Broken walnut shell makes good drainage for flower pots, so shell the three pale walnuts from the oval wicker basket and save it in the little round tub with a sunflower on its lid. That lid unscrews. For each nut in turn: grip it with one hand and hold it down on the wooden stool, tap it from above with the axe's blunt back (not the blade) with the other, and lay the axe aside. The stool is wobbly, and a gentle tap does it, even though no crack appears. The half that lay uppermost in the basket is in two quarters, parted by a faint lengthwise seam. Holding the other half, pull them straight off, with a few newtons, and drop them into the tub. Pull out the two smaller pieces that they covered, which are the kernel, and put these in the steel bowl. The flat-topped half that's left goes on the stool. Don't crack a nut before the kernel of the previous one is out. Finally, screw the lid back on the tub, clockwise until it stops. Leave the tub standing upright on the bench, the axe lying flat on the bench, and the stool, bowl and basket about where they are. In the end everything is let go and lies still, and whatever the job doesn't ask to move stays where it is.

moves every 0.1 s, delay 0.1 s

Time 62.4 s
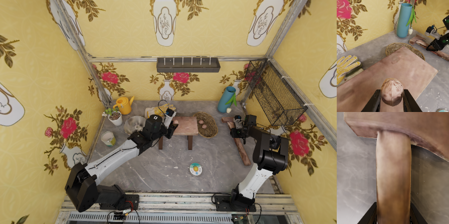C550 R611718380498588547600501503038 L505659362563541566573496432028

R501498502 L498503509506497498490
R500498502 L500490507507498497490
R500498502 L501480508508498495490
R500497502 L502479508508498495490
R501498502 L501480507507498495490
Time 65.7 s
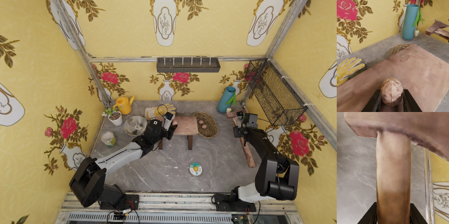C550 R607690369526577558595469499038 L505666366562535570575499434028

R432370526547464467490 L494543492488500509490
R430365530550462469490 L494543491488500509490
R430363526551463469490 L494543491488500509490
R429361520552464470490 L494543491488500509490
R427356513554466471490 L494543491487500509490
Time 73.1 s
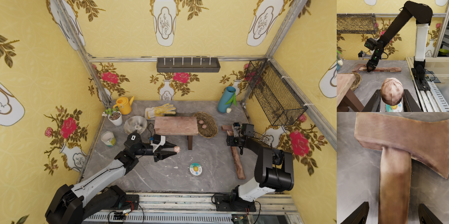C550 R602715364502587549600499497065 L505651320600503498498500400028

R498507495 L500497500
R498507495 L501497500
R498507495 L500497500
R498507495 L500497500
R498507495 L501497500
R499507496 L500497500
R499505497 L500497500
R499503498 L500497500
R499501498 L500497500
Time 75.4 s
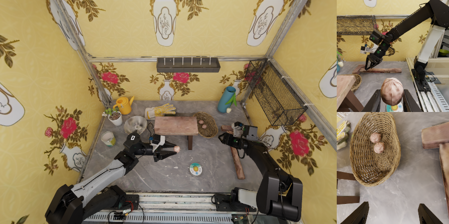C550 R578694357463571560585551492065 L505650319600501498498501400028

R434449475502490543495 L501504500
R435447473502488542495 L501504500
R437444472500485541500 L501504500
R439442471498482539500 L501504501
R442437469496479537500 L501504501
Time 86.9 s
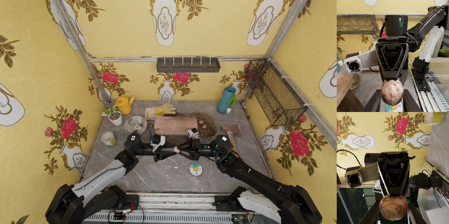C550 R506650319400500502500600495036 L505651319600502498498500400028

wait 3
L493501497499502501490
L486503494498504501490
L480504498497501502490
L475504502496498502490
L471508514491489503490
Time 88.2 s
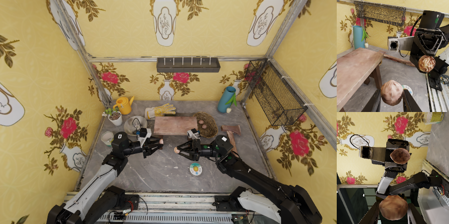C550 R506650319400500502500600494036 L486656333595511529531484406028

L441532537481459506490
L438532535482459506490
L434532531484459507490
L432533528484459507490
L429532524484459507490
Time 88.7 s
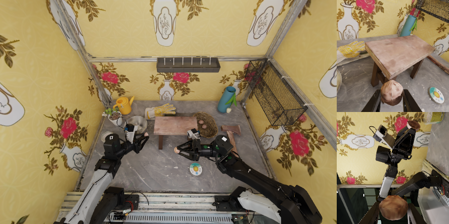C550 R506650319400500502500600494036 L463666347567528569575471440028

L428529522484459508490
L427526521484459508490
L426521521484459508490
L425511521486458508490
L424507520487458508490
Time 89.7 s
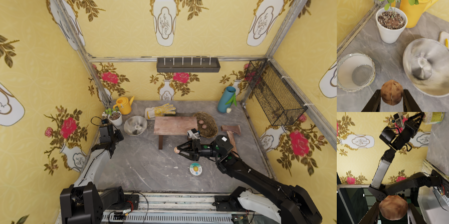C550 R506650319400500502500600494036 L411687363477568570590487542028

L441507504493468509490
L458510503495478506490
L473510504497487504490
L484503503500493503490
L490495505503495502490
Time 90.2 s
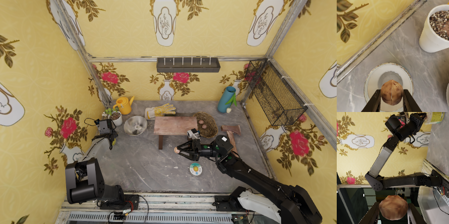C550 R506650319400500502500600494036 L396695365455574550575500567028

L492490505504496502490
L493491505503497502490
L493491504503497502490
L493491504503497502490
L493491504503497502490
L493491504503497502490
L493491504503497503490
L493491504503497502490
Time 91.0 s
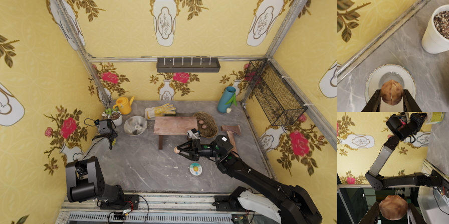C550 R506650319400500502500600494036 L395695365454573550573500568028

L495492504502498502490
L496494504
L497495503
L498496503
L498497503
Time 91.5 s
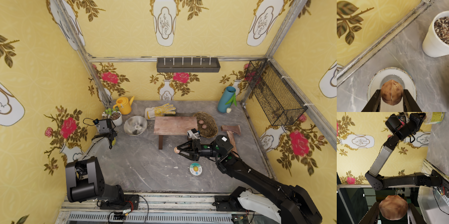C550 R506650319400500502500600494036 L394694365452572550572500569028

L498497503
L498497503
L498497503
L498496503
L499497502
L499498501
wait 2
L500499501501500500517
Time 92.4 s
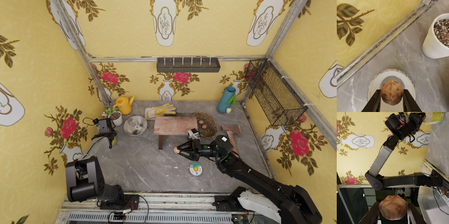C550 R506650319400500502500600494036 L393693366452572550572500569028

L500499501501500500517
L500499501501500500512
hold
hold
hold
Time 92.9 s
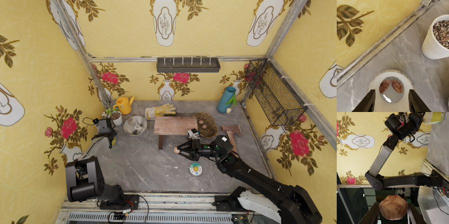C550 R506650319400500502500600494036 L393693366452571551572499569044

hold
hold
L514491503501509496500
L528482507503518493500
L549471508509530490500
L565461507514539490500
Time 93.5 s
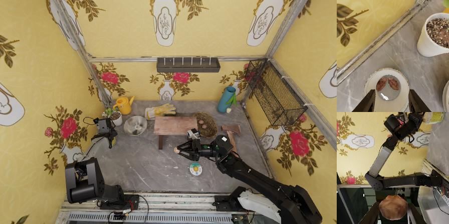C550 R506650319400500502500600494036 L396691367458572555576495564044

L574463500517543490500
L580475492516544491500
L580484485516544492500
L580484482517544493500
L578480478519543493500
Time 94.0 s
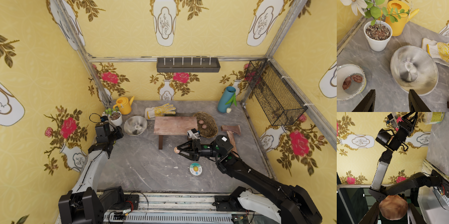C550 R506650319400500502500600494036 L419678364496559581595476522044

L578476476520543494500
L577474473521543494500
L576474471520544494500
L574473468520544494500
L572472466520544494500
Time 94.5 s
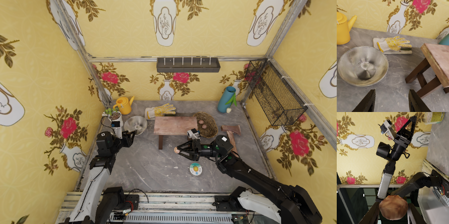C550 R506650319400500502500600494036 L444669355540537584590469470044

L569472463520544495496
L567471461520544495500
L563472458520544496500
L560473455520544497500
L554477452521543497500
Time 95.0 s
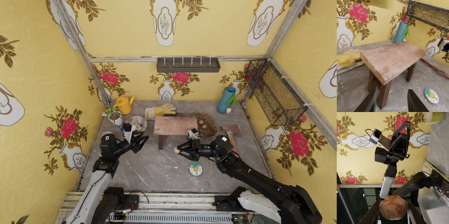C550 R506650319400500502500600494036 L468658343579517559562475425040

L550477450521543497500
L546479450522541497500
L543482451522539497500
L539484456519532497500
L536486461517527496500
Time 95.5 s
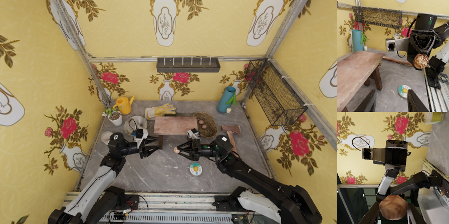C550 R506650319400500502500600494036 L486653328598505518519491402040

L532489477511515497500
L530492492507506498500
L526493498505501499500
L523494500504500499500
L520496497503501499500
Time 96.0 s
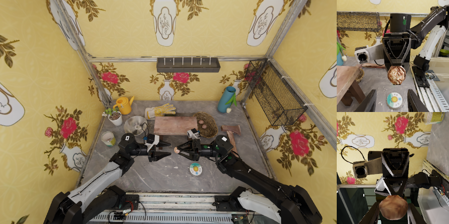C550 R506650319400500502500600494036 L499652321600503501501497400040

L518497495502503499500
L512496495502503499500
L506494497503502499500
L502493498503502499500
L502493497503502499500
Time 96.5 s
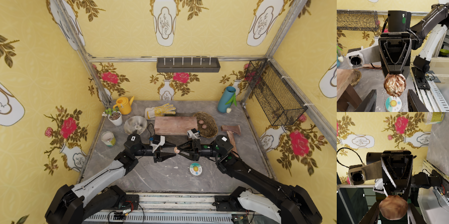C550 R506650319400500502500600494036 L504653320600504500500497400040

L502495496502502499500
L502496496
L502496496
L502496496502502499500
L502496496502502499500
L502496496502502499500
L502497495502503499500
L502497495502503499500
L501497496
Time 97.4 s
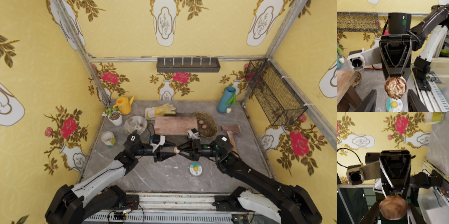C550 R506650319400500502500600494036 L504652320600503500500498400040

L501498496
L501498497
L501498497
L501498497
L501498497
L501498496
L501498496
L501498497
L501498497
L501498497
L501498496
L501498496
L503500495501501500500
L505503494501500500500
L504503494
L502503497
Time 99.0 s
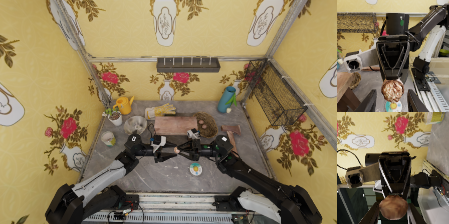C550 R506650319400500502500600494036 L506652319600502499499499400040

L499503499
L499504498
L499504497
L499504497
L499504497
L499504497
L499504497
L499504497
L499503497
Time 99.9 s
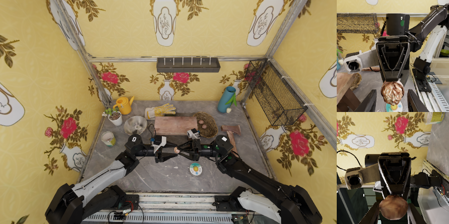C550 R506650319400500502500600494036 L506652319600502500500499400040

L500502498
hold
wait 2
L500501499500500500495
L500501499500500500495
L500501500500500500490
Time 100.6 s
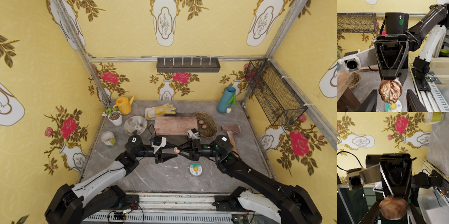C550 R506650319400500502500600494036 L506653319600502499499499400037

L499500500500500500490
L500500499500500500490
L500500499500500500490
L499500499500501500495
L500500499500501500495
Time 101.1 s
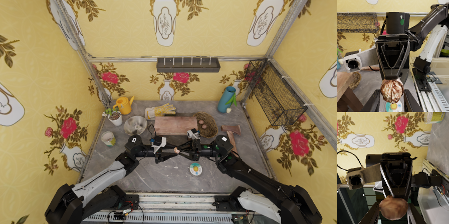C550 R506650319400500502500600494036 L506653319600502500500499400031

L500500499500501500495
L499500499500500500505
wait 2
L500500499500501500514
L500500499500501500509
hold
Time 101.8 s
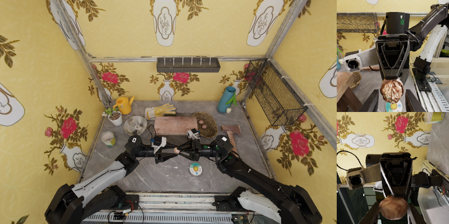C550 R506650319400500502500600494036 L506653319600502500500499400038

hold
hold
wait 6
L500500499500500500495
L500500500500500500495
L500500500500500500490
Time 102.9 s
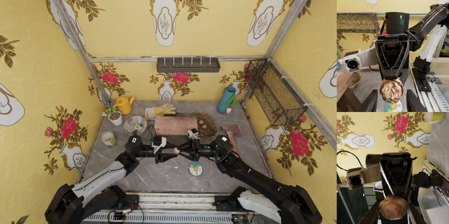C550 R506650319400500502500600494036 L506653319600502500500499400038

L500500500500500500490
L500500500500500500490
L500500500500500500490
L500500500500500500495
L500500500500500500495
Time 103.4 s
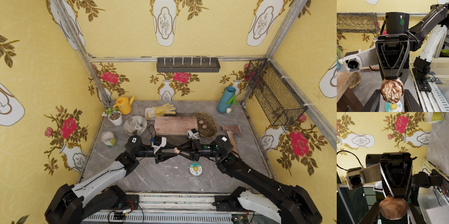C550 R506650319400500501500600494036 L506653319600502500500499400031

L500500500500500500495
L500500500500500500505
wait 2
L500500500500500500514
L500501500500500500509
hold
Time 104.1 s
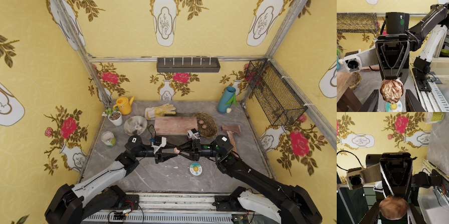C550 R506650319400500501500600494036 L506653319600502500500499400035

hold
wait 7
L497502501
L494503502
L495503501
L496500502
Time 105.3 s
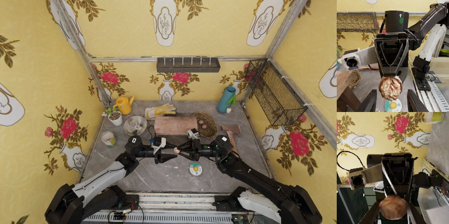C550 R506650319400500502500600494036 L505654319600503500500499400040

L499498501
L501496501
L501497502
L500497502
L500497502
L500497502
L500497502
L500497502
L500497502
L500497502
L500496501
L501496501
L501496501
L501496501
L501496501
L500496500
L501495500
L501496500
L500496500
L500496500
L500496500
L500496500
L500496500
L501496500
L500496500
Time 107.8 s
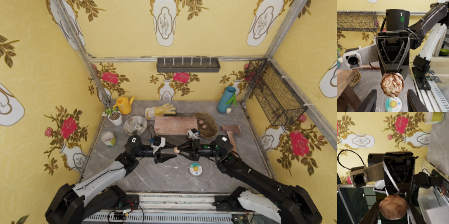C550 R506650319400500502500600494036 L505654319600503500500499400040

L500497500
hold
hold
L500499500500500500495
L500499500500500500495
L500499500500500500490
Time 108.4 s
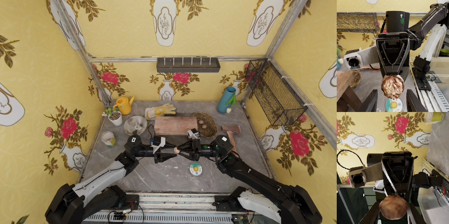C550 R506650319400500502500600494036 L505653319600502500500499400036

L500500500500500500490
L500500500500500500490
L500500500500500500490
L500500500500500500490
L500500500500499500490
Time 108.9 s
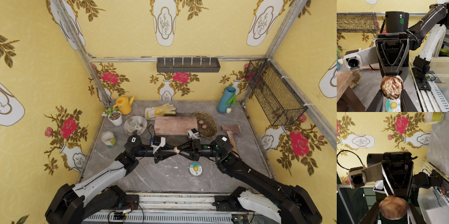C550 R506650319400500502500600494036 L505653319600502499499499400021

L500500500500499500495
L500500500500499500495
L500500500500499500495
L500500500500499500505
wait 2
R500500500500500500505 L493502496499502501500
L486504493498504501500
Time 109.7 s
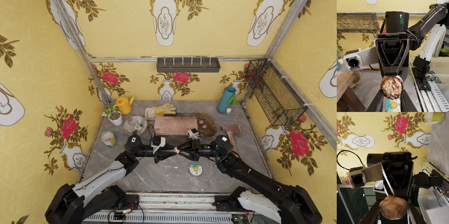C550 R506650319400500502500600494036 L505653319600502499499500400021

L479507499495501503500
L476512504492498504500
R503509511505505491500 L471520520484489508500
R506517521509510482500 L466525536478481511500
R508522532518514474500 L458525549475473513500
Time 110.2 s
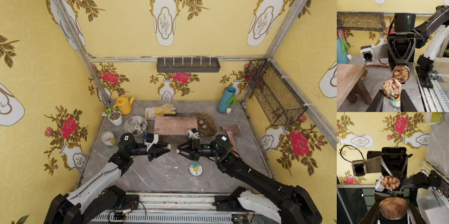C550 R506650320400503503503600496036 L496653324600505508508495400021

R511528538525516469500 L452520556475468513500
R513535537526514464500 L447522555476466514500
R516541536525512461500 L444529553475466515500
R520542535523510458500 L443538550474466517500
R523539534521508457500 L441544547473467518500
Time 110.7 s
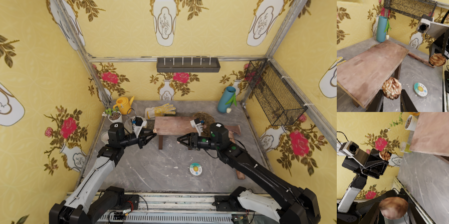C550 R509652333408531525537590523036 L476656347585525546551477417021

R525532534520507456500 L442550545473468520500
R526527535519506456500 L443554544472469521500
R527522534518504455500 L447559543470471522500
R527520532517503455500 L449562542469473522500
R525518528515500455500 L450563539469473523500
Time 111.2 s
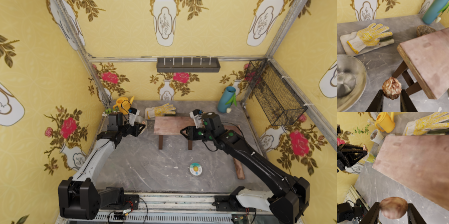C550 R515657349434560546575554537036 L457670368553560561584474452021

R525517525514498455500 L451564535469473523500
R519514523513497460500 L452564531470474523500
R514512522512496465500 L454564528471474522500
R508517514508497475500 L460563525476478519500
R504522508504499483500 L466561522480481516500
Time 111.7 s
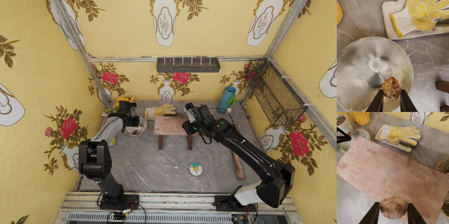C550 R519658359462573557589510545036 L442692388515587547599490486021

R504529500499499489500 L479553513487488509500
R503534495496499492500 L490545508493493504500
R503531495496499494500 L496538496494496501500
R502522497497499496500 L497536491494497501500
R500513499499500497500 L497533487493498501500
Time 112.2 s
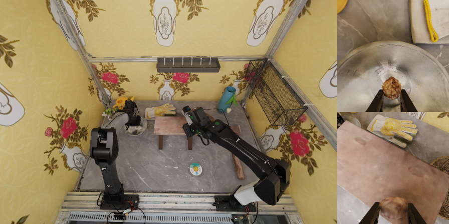C550 R520664359469576557588501547036 L437706395503592539600498497021

R499510499 L497529487493498501500
R500511499 L498523489494498500500
R500512498498500497500 L498520491494498500500
R500512498498500497500 L498520490494498500500
R500512498498500497500 L498520489494498500500
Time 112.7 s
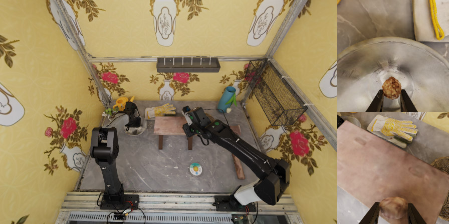C550 R520664360469576557588501547036 L437709395502592539600499497021

R500512498498500497500 L498520489494498500500
R500512498498500497500 L498520489494498500500
R501511498498500497500 L498521488493498500500
R501510499 L498521488493498500500
R501506500 L498519489494498500500
R501503500 L498515490495499500500
R501503499 L498514491495499500500
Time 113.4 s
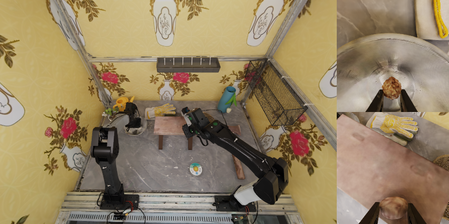C550 R520667359470577556588500547036 L437710394502593537600499498021

R501503499 L498512492495499500500
R501503499 L498512492496499500500
R501503499 L498512493496499500500
R501503499 L498512493496499500500
R501502499 L498512492496499500500
L498512492496499500500
L498512493496499500500
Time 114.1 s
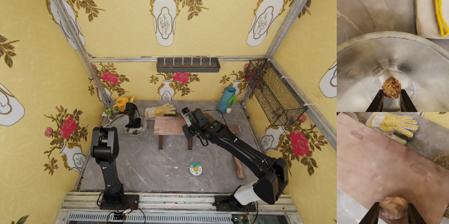C550 R520667359471578556588500547036 L436711394502593537600499498021

L498512493496499500500
L498512493496499500500
L498512493496499500500
L498512493496499500500
L498511493496499500500
L498509494497499500500
L499504496
L499502498
L500501499
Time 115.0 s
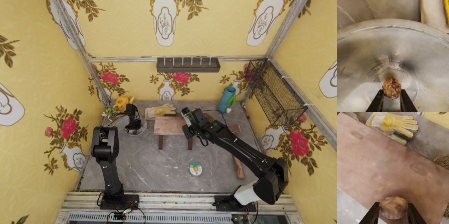C550 R520667359471578556588500547036 L436713392502594534600499498021

hold
R500500500500500500519 L500501498499499500520
R500500500500500500519 L500501498499499500520
R500500500500500500512 L500501498499499500512
hold
hold
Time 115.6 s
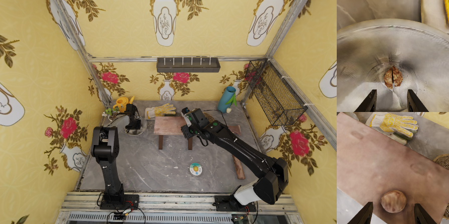C550 R520667359471578556588500547054 L436713392502594534600498499040

hold
hold
hold
R505495496498500497500 L500492491496501501500
R510490491495500494500 L499482484493501501500
R519482500495503490500 L500469485494501501500
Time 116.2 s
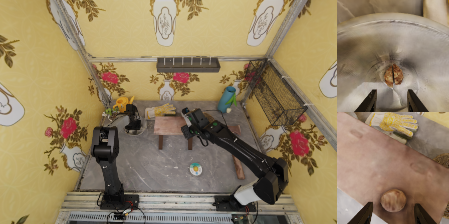C550 R520667359471578555588499547054 L436714392502594533600499499040

R526475510497506487500 L500454492
R544481522496509482500 L501443499
R561491527494511477500 L501437502505501500500
R573504525489508475500 L501440507508501500500
R574512519485503475500 L501448510509501500500
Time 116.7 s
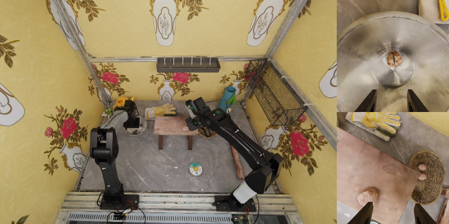C550 R532660366490584553591486540054 L436703388501596526600499500040

R562526516479492483500 L501462507507501500500
R549536516474485490500 L501472505506501500500
R534548524473481499500 L501478503505501500500
R522554530474480505500 L501479503505501500500
R514556531479483509500 L501478504505501500500
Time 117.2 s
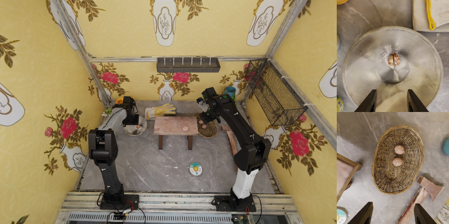C550 R555673378504595530585481549054 L436697389501596529600499500040

R510554531483487510500 L501478504506501500500
R507544525490493508500 L501478505506501500500
R504536522496498506500 L501478506506501500500
R501526507497499505500 L501478506506501500500
R500520499497500504500 L501478506506501500500
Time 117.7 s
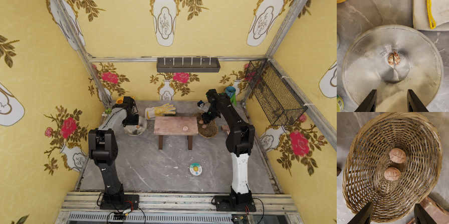C550 R561694391497599513581495559054 L436697389501596528600499500040

R499514496496500504500 L501478506506501500500
R499507496497500503500 L501478506506501500500
R498501498498500503500 L501480505506501500500
R499501498498500503500 L501484503505501500500
R499501497498501503500 L501491502
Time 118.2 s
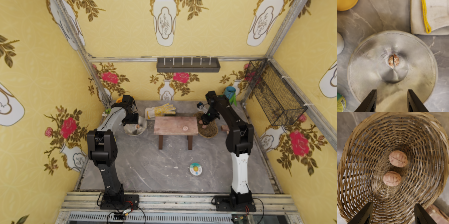C550 R561698391496599513580496560054 L436694390501595531600499500040

R500501497498501503500 L501498501
R499502497498501503500
R500502496497501503500
R500501496497501503500
R500501496497501503500
R500501496497501503500
R499501497498501503500
R499501497498501503500
R499501497498501503500
R500501496497501503500
